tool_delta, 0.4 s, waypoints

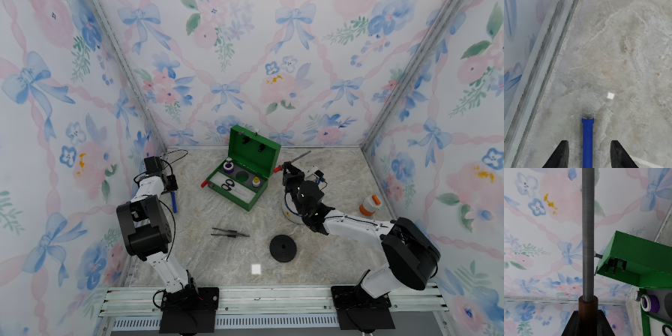R 139 631 502, -24 1 97, 6 100 1, 15. L -376 813 524, -17 86 48, 94 0 33, 37. Camera 902, 1 79 61, 100 -1 0

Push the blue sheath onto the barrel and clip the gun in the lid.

R500500500500500500495 L471500503500489500501
